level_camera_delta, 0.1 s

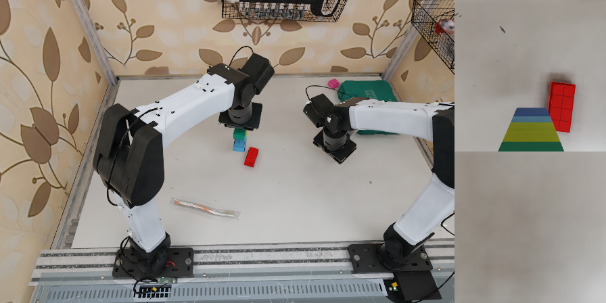R 336 686 493, 33 90 27, 63 0 -77, 58. L 42 567 505, 10 90 42, 98 -1 -21, 31. Camera 748, 0 81 58, 100 0 0

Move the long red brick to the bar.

R500500500500500500501 L520513505500506501469
